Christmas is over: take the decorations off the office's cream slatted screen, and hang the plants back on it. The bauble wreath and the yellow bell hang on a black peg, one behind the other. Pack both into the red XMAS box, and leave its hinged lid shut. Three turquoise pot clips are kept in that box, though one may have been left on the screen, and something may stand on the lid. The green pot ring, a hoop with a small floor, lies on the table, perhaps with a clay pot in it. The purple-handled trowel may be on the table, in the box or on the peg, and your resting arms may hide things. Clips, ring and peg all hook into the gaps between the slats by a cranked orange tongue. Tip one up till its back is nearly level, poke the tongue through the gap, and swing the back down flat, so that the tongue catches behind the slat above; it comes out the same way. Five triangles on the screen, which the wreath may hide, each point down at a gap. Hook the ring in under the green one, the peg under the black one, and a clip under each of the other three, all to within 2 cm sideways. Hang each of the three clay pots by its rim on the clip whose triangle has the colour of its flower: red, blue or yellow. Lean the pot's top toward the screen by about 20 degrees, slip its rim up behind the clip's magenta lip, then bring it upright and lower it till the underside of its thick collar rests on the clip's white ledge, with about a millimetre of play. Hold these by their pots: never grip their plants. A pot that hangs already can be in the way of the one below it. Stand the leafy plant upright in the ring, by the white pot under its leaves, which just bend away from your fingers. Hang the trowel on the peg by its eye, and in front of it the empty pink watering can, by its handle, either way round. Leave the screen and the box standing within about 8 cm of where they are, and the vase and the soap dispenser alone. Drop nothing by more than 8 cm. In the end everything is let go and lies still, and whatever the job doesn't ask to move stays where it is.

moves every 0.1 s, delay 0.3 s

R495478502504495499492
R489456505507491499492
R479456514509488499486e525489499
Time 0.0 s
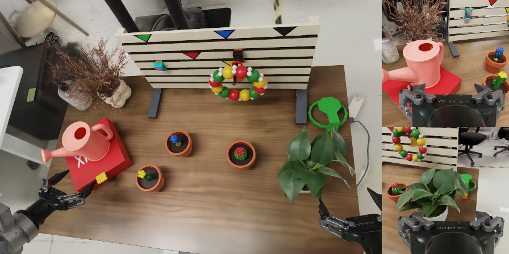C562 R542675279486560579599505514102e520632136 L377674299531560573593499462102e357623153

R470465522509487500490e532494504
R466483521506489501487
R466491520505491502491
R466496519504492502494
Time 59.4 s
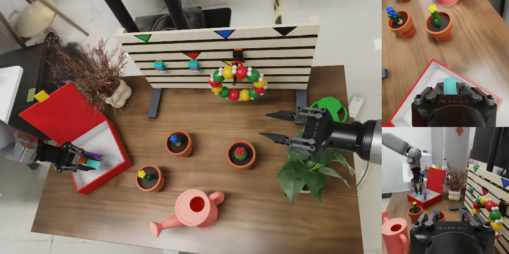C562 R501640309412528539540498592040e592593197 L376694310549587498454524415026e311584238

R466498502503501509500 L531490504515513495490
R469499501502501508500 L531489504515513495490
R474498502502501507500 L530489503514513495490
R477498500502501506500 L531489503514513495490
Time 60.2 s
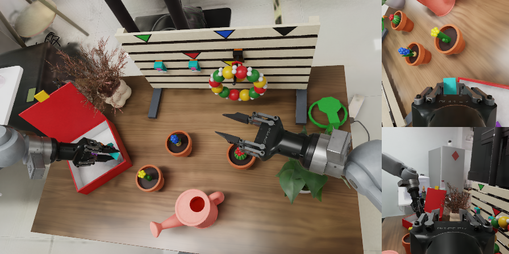C562 R479639311410507543543499590040e587613201 L395689315559579514435558451026e310584236

R491500500500500502500 L530486501514514495490
R493499500e495511499 L529486501513514495490
R495499500500500502500e496509498 L528486502513513495490
R496499499 L527486501513513495490
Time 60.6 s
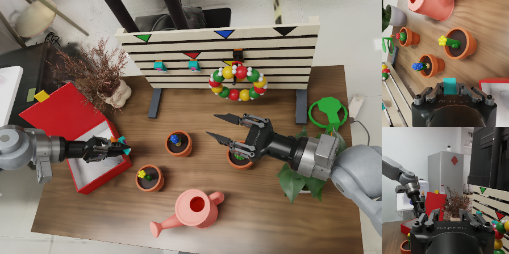C562 R475639311410502544544500590040e586618202 L406685317566573517431568477026e311584238

R497500499 L526486501513514495490
R497501500 L526486502513514495490
R498501500 L523486503513513496490
R499500500500501501500 L522485503513513496490
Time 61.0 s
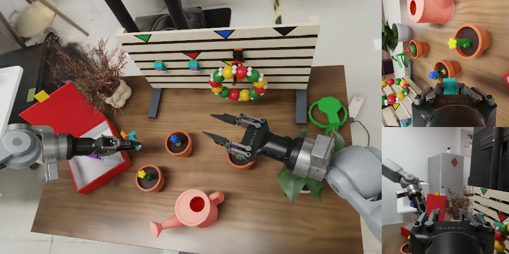C562 R473639312410501544544500590040e584620201 L417680317574565517433574505026e312584242

L522484503513513495490
R498500499 L522485503513513495490
R499500499 L520486503513513495490
L520485503513513495490
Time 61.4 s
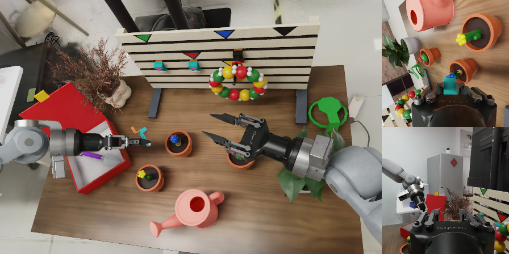C562 R473639312411500545545501589040e584621202 L426675317580558513441574532026e314584248

L519485504513513496490
L519485503513514496490
L519484503513514495490e507507514
L518484504513513495490e508507514
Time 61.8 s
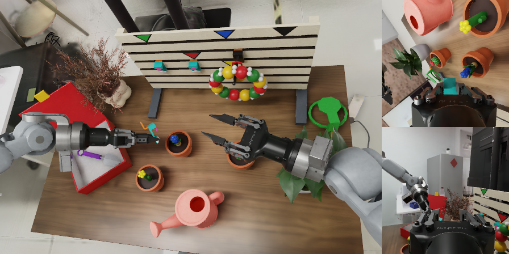C562 R473639312411500545545501589040e584621201 L435670318586551507455569556026e316585254

L517485503513513495490
L517486503513514495490
L516484504513513495490
L516484505513513496490
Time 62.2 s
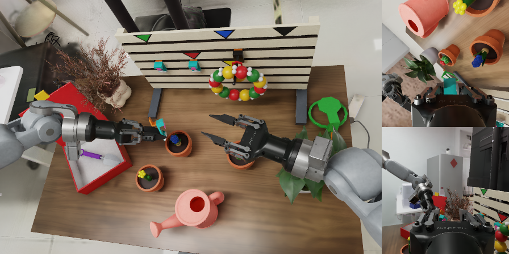C562 R473639312411500545545501589040e584621201 L442666317589545497472559576026e319587261

L516484504513514496490
L517483504513514495490
L516484504513513495490
L515484503513514496490
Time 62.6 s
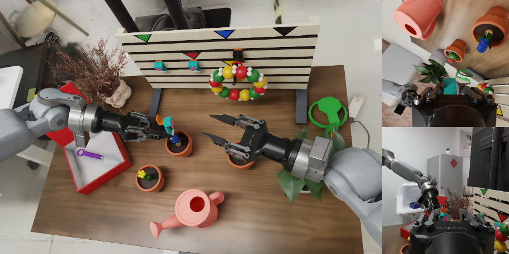C562 R473639312411500545545501589040e584621201 L449661317590542486493545589026e324587268

L515483503513514496490
L515483505513513495490
L509489505508508497490
L508489504507507497490
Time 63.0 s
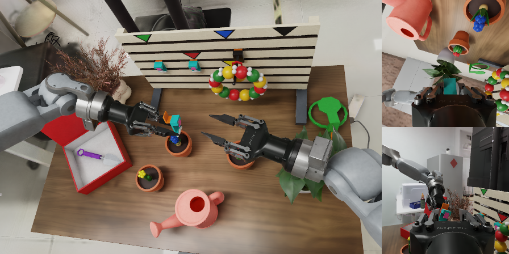C562 R473639312411500545545501589040e584621201 L455657316588540474515528595026e329587276

L509488503508508497490
L511487503508508497490
L507490504505505498490
L505492503504504498490
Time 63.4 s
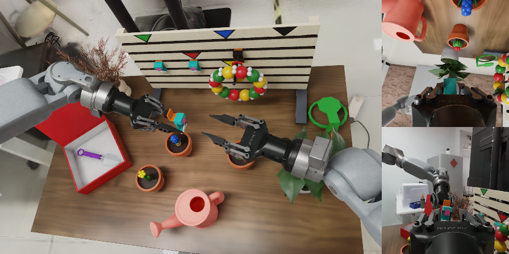C562 R473639312411500545545501589040e584621201 L459653316585540467529516594026e334587281

L505492503505504498490
L506491502505504498490
L506491502505504498490
L506491502505505498490
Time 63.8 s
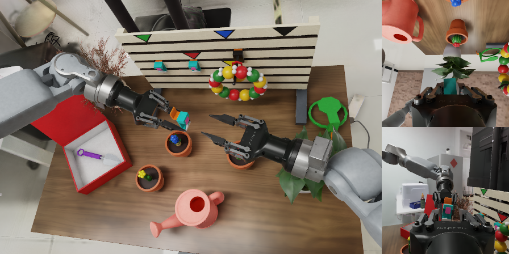C562 R473639312411500545545501589040e584621201 L461652316583541463537508592026e337587284

L507490503505505498490
L505492504503502499490
L502494503
L501495502
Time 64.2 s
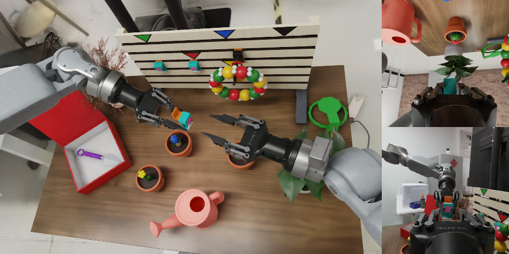C562 R473639312411500545545501589040e584621201 L463650316581542460544502590026e339586286

L501495502
L502495502
L502495502
L502496502
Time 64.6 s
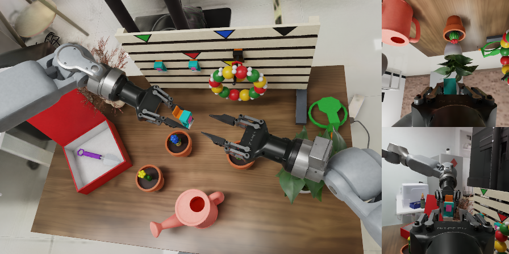C562 R473639312411500545545501589040e584621201 L463649316581542459545500589026e340586287

L501498501
hold
hold
R490501506498500500500
R482501511496501500500
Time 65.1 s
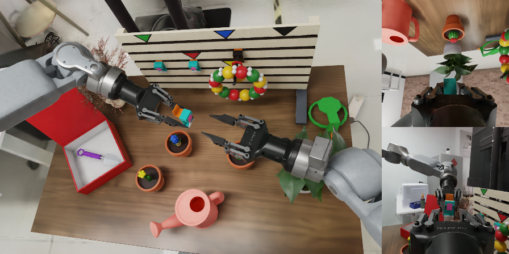C562 R473639312411500545545501589040e584621202 L463649317581542460545500590026e340586287

R480498511496501500500
R484498508
R487498507
R490499506
R493499505
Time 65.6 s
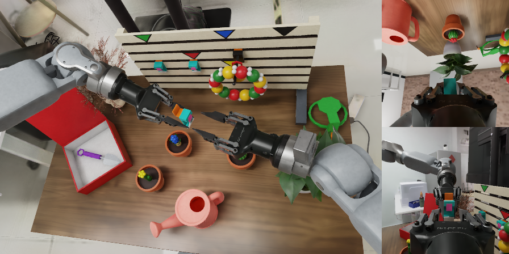C562 R467640315411503546546505588040e582626205 L464648317581542460545500590026e340586287

R494500505
R495500504
R495500504
R495500504
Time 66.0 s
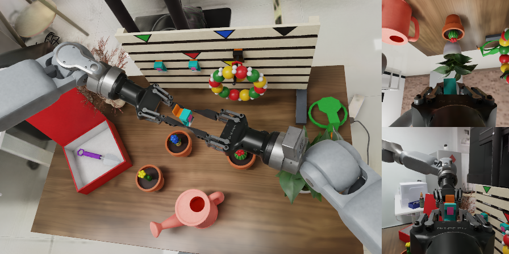C562 R463639316411503546546505589040e580629207 L464648317581542460545500590026e340586287

R495500504
R498500503500500500460
R499500502500500500460
R500500502500500500470e497505500
